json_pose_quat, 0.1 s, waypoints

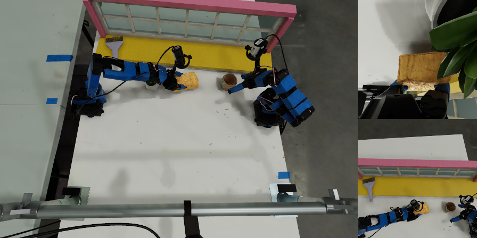R 101 -224 78, 44 38 -81, 65 -76 0, 91. L 95 -7 40, 18 -70 -70, 97 25 0, 45. Camera -279 -3 668, 33 0 -94, 6 -100 2
{"right": {"position": [0.101, -0.224, 0.078], "rotation": [0.108, -0.893, -0.329, -0.287], "gripper": 0.091}, "left": {"position": [0.095, -0.007, 0.040], "rotation": [0.307, 0.563, 0.729, -0.240], "gripper": 0.045}}

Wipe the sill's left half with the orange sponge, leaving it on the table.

{"right": {"position": [0.101, -0.225, 0.078], "rotation": [0.109, -0.892, -0.330, -0.287]}, "left": {"position": [0.076, -0.009, 0.026], "rotation": [0.306, 0.583, 0.708, -0.254], "gripper": 0.036}}
